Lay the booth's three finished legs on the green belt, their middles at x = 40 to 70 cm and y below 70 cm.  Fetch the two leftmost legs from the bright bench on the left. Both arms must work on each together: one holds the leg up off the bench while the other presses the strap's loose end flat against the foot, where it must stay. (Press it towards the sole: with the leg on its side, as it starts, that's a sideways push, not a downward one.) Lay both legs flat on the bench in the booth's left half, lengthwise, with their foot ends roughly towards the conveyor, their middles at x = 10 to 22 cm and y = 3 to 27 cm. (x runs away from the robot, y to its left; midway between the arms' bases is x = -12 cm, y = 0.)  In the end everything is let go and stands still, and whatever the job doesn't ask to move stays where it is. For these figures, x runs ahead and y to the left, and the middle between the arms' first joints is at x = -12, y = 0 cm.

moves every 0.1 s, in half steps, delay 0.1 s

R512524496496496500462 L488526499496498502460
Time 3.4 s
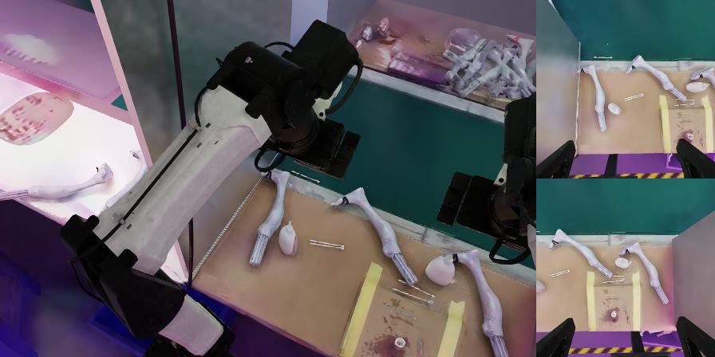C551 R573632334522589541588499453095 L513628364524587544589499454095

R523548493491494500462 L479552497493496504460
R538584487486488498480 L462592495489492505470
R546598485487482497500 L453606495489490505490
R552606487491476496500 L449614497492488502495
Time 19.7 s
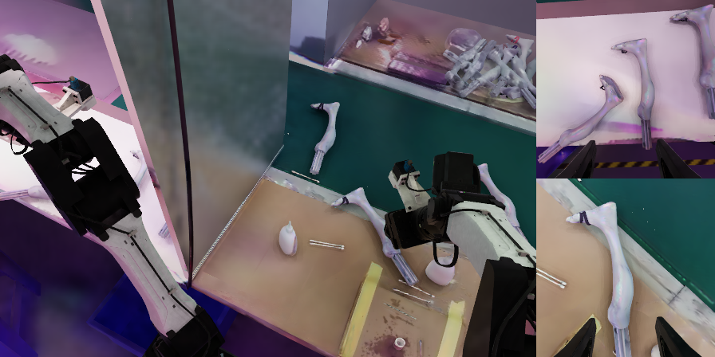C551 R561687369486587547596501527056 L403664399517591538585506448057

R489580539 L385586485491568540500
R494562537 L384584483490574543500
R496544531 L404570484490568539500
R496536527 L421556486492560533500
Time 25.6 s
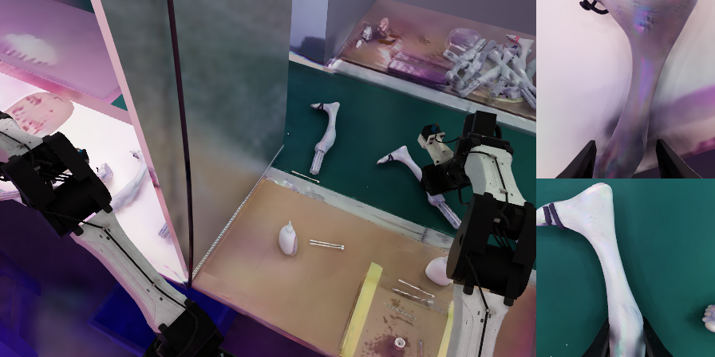C551 R590705410487589544596500528027 L378701402505596529544524413057

hold
hold
hold
hold
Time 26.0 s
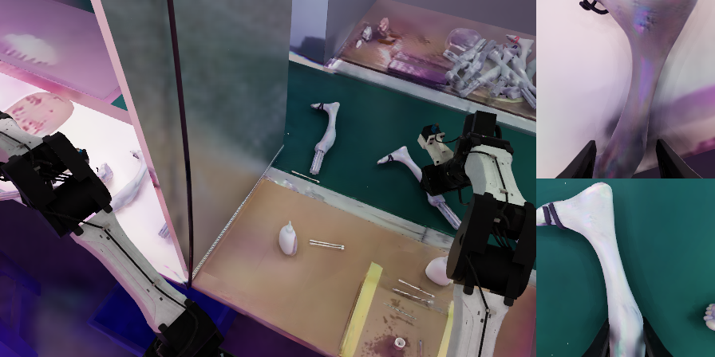C551 R590705410487589544596500528027 L378701402505596529544524413057

R504498503
R502498504
R502498504
R502498504502500499526 L500498500500500500460
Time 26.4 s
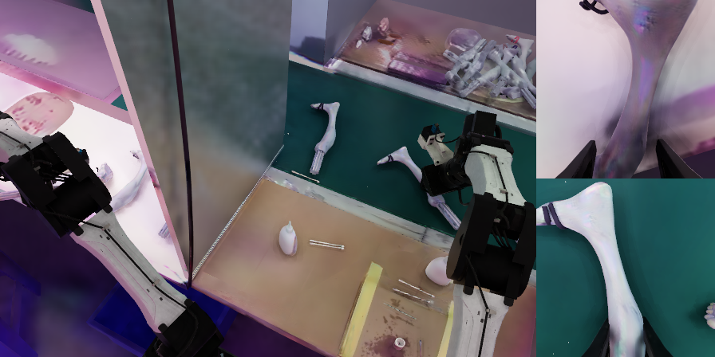C551 R590705410487589543596501528027 L378701402505596529544524413057

R502498504502500499526 L500498500500500500460
R504478494502500499522 L500498500498500501462
R506456490 L497500499498498501475
R505418470 L496476500498498501475
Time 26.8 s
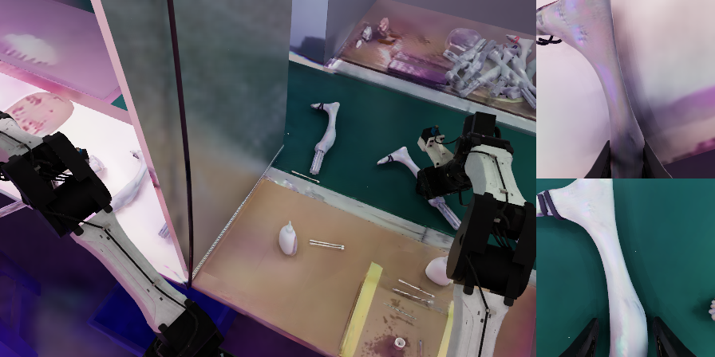C551 R590706408487591540596501527051 L378700402506596529544524413026

R503378453504500500500 L496454500498500501475
R494368454504498500515 L511414478496484502490
R482382460502498499515 L528390459493468499490
R478436471500496500508 L558386421488446499490
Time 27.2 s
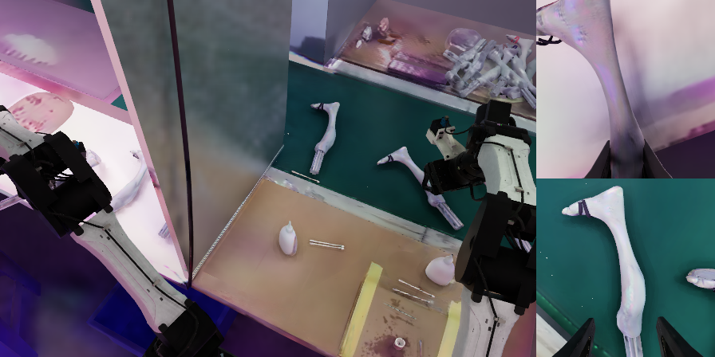C551 R590691401488591540596501526062 L379694401506596528546522414026

R483482480 L569376407490430503490
R488506490 L577386396496416509490
R492502497 L571400401502410517490
R493496504 L568420400506406521490
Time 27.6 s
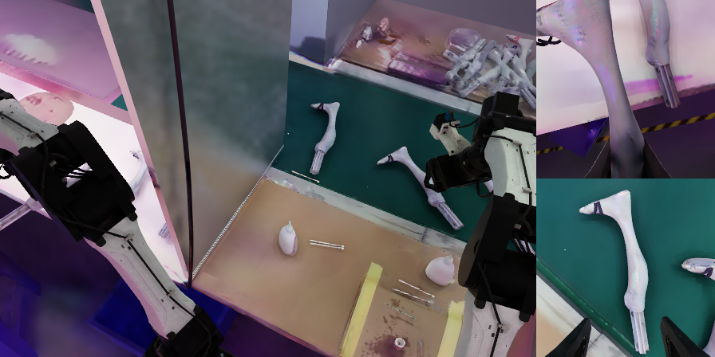C551 R589686398487592538596502526065 L394677384500598522571515431026

R494494505 L564428400511402526490
R495492507 L559430400519402528490
R496488511 L558428399523402533490
R498488510 L557428397531402534490
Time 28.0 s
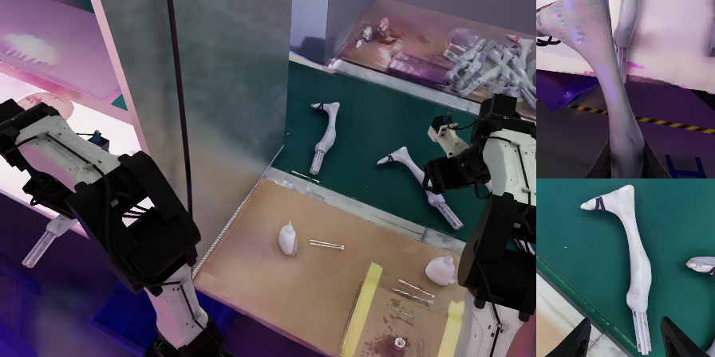C551 R588687397487592538596503527065 L411667364483597519591523467026

R499488507 L557432395534404536490
R500488504 L558436390540408534490
R499490503 L562442383543412532490
R498494501 L567444381548426527490
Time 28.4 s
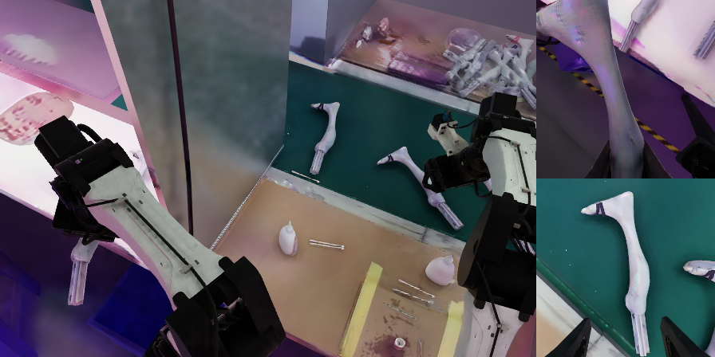C551 R588686398487591539596501527065 L426657347458588524591540510026

L571448379551438526490
L580452388549476522490
L591454397544508520490
L587464420533540517490
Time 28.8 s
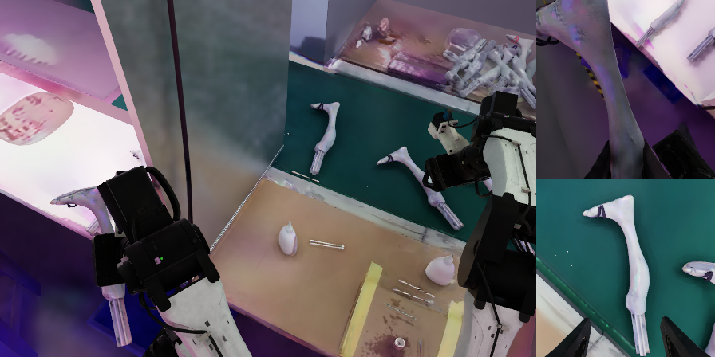C551 R588685398487591540596502528065 L442649328442572538581545538026

L588464444531566516490
L573468467524580512490
L562474475521580510490
L552478492513584504490
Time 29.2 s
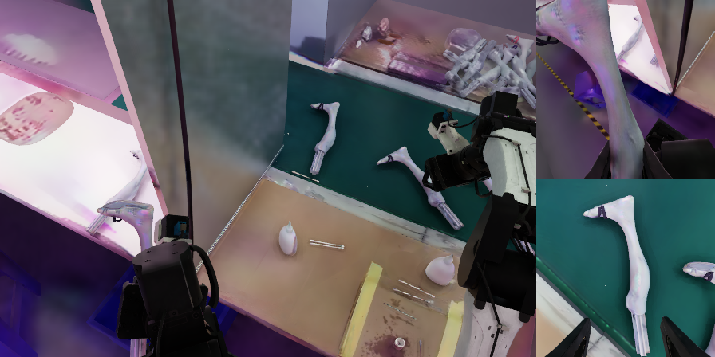C551 R588685398487591540596502528065 L456646318458561567588545514026

L551480503513588503490
L549486518508588498490
L549494526505586497490
R483486484494500501500 L552508545494580496490
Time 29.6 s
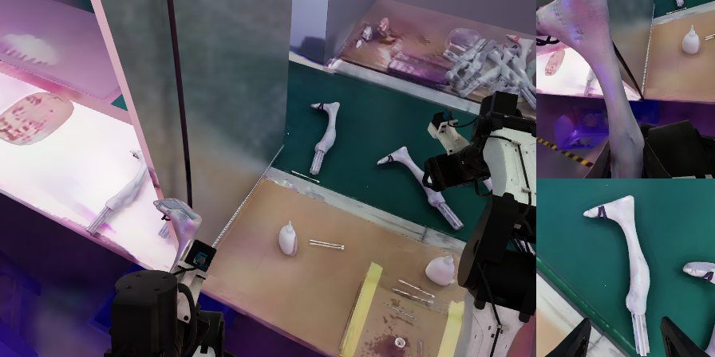C551 R588685398487591540596502528065 L463647318496561579584545470026

R464468469489500501500 L556522561484572499490
R432446445482500500500 L569538584473552509490
R408432425478500500500 L585544605470534515490
R397432411470502499500 L599554616472508521490
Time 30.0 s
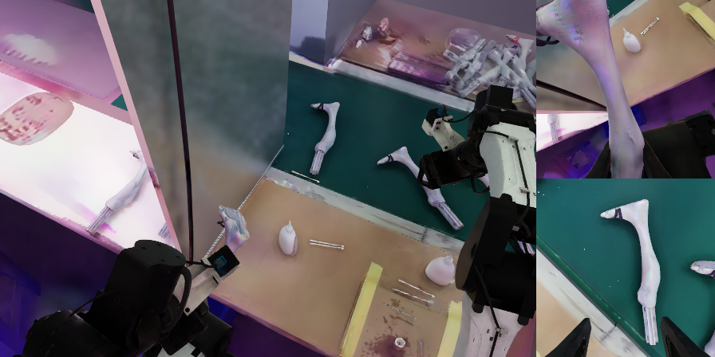C551 R581679395485592537595503530065 L472656323526575560558538428026

R398440406468504498500 L609556617480498522490
R403452401465506498500 L619556606499484521490
R405460398465508498500 L622556595515470517490
R404462396467508497500 L630550575538470512490
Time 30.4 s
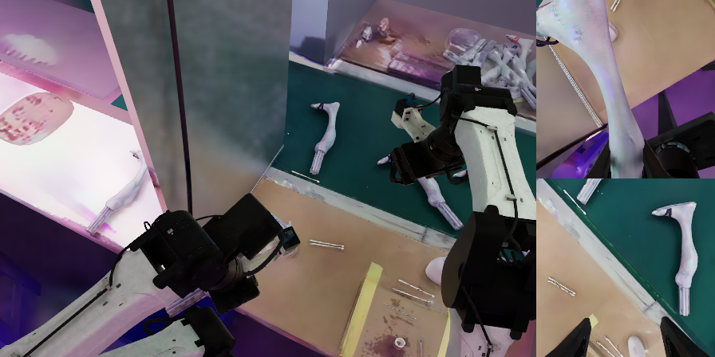C551 R562665384484594529594506534065 L486670335510592539542531415026

R404462394469508496500 L627544565551462508490
R404476399470508495500 L620536560565456500490
R406492404472508494500 L616530556571456493490
R438530431477510494500 L601516549566464484490
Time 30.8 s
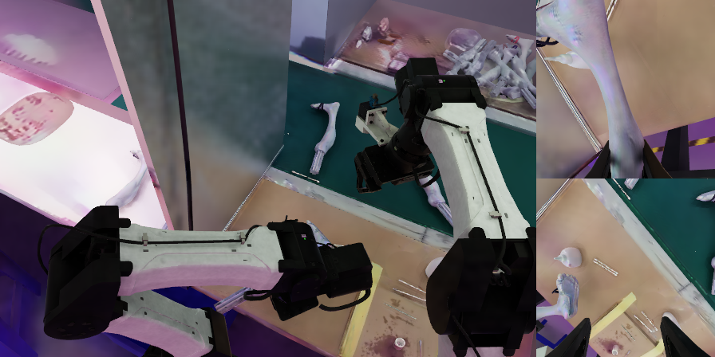C551 R543657370483597520593509536065 L503683339488585551538551423025

R469558462481512494500 L591498546562470477490
R498554487487512493500 L567480540549480473490
R512536505495512494500 L544476534537486479490
R513516512499508494500 L525474528528492484490
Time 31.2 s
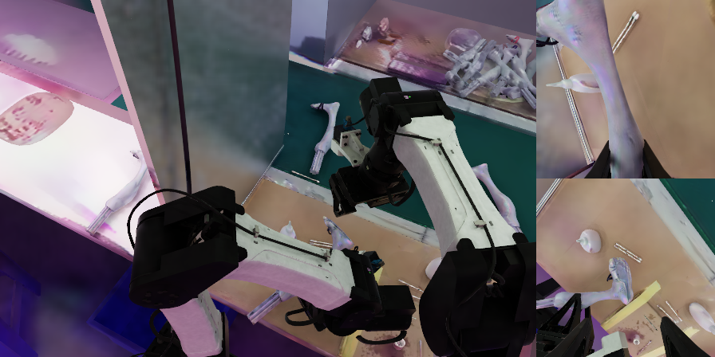C551 R534662362483598511593512534065 L514688342482574565547564439025

R513514507498506492500 L519476524523496488490
R513514503496506493500 L517478520520498490490
R514514502496506493500 L516480519519498493490
R512514501495506494500 L514482515515500495490
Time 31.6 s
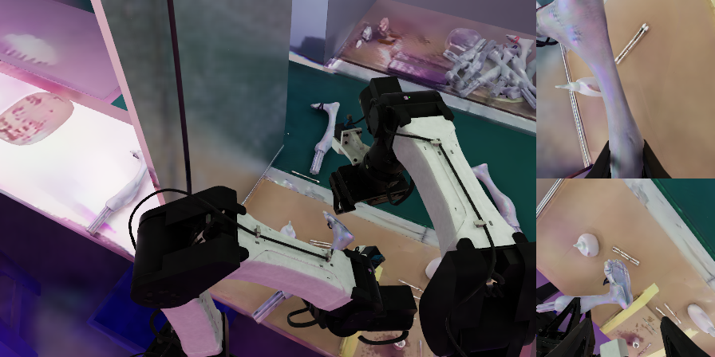C551 R535662364484598513594511533065 L515687343484571568551565444025

R506514499495504496500 L511486512512500496490
R504514498 L505492509506500499490
R502512499 L500496504
R500510500
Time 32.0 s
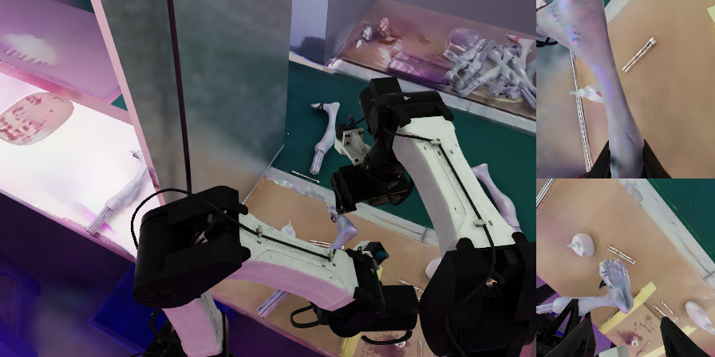C551 R536662364486598513595509531065 L516685345485568572553567448025

R500508500
R500506500
hold
hold
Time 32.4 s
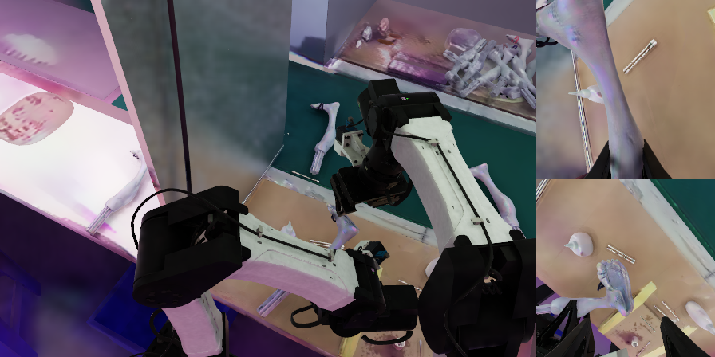C551 R536663364487598512595509530065 L516685345485567572553567448025

hold
R481510512506488495500
R464518523512476487500
R460538532513474486500
R464554534514476488500
R482558531512484492500
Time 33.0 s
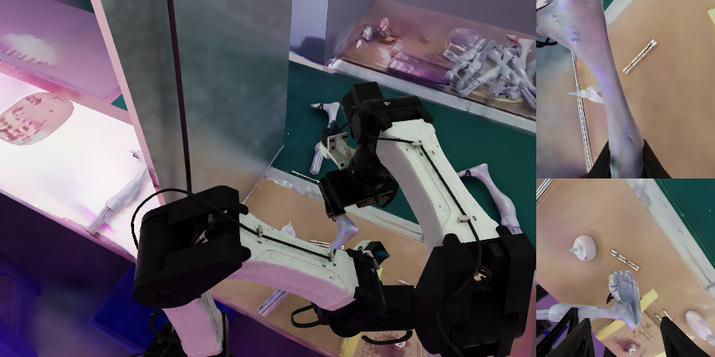C551 R531667365489599513592505538065 L517685345485567572553567448025

R493550530511490495500
R495534530510494497500
R495526525511496499500
R496514518508496498484
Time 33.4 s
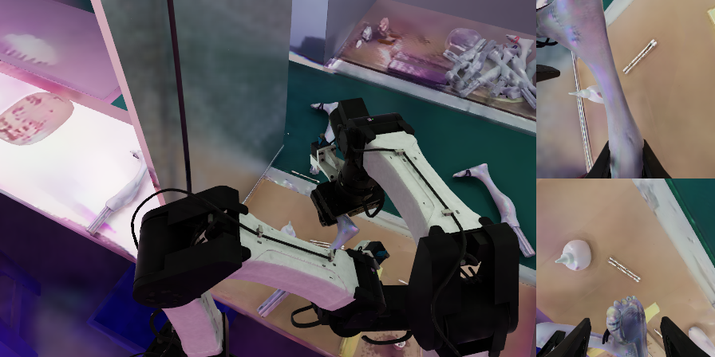C551 R530675368491599514591502541065 L517685345485567572553567448025

R496506513506496499484
R496498511506496499460
R496498509504496500463
R497498508506496499477
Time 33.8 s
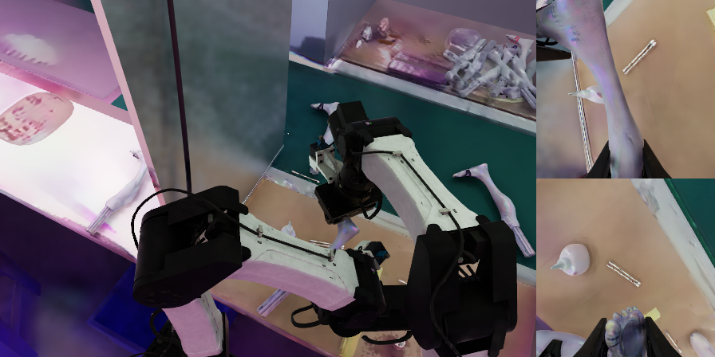C551 R530677369492598515591501542032 L516685345485567572552568448025

R497498508504496500487
R497498508504496500487
R497496508504498500487
R497496508504498500540
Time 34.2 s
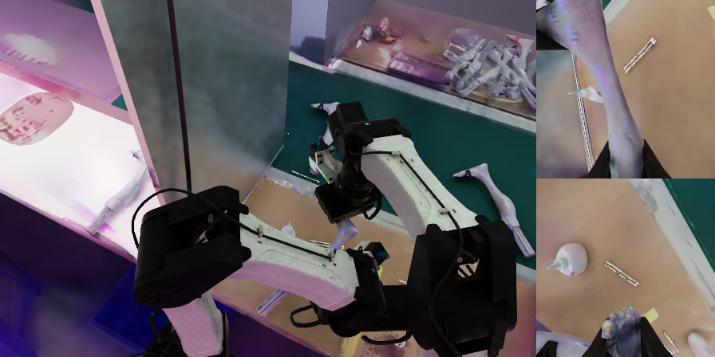C551 R530677369493599516591500542027 L516685345485567572552568447025

R497496508504498500540
R498480501503498501526
R502464490
R509424478
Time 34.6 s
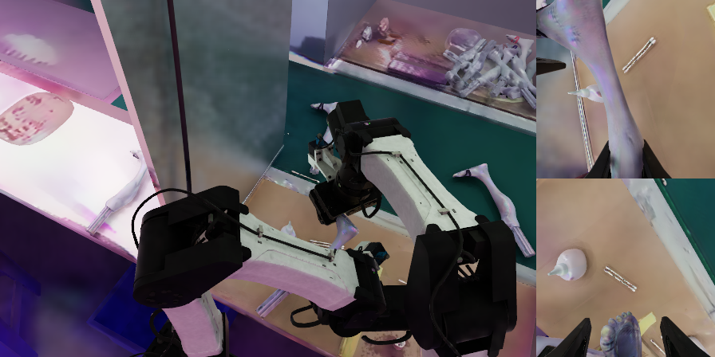C551 R530677370492598518590499543065 L516685345485568572552568447025

R516388469498504501500
R553390450501520502500
R590408430502536504500
R626440416503552505500
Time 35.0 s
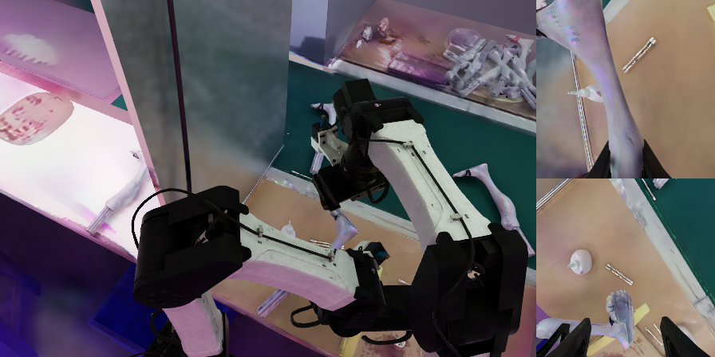C551 R532664370492597522591498541065 L516685345485568572552567447025

R637464417507562505500
R629484428512564505500 L500504509487490496490
R620492441518564504500 L498508519471480492490
R599490461520556503500 L498514532451468482490
